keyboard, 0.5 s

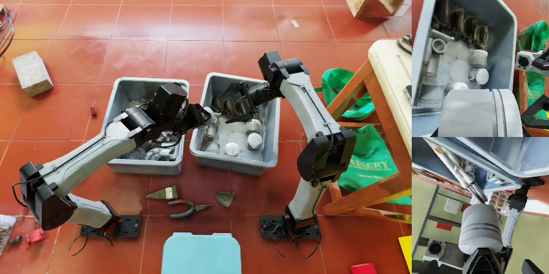R 64 628 433, -88 45 -16, 33 32 -89, 77. L -8 647 409, 61 65 45, 73 -68 0, 53. Camera 903, 1 88 47, 100 -1 0

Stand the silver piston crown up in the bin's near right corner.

L> x41
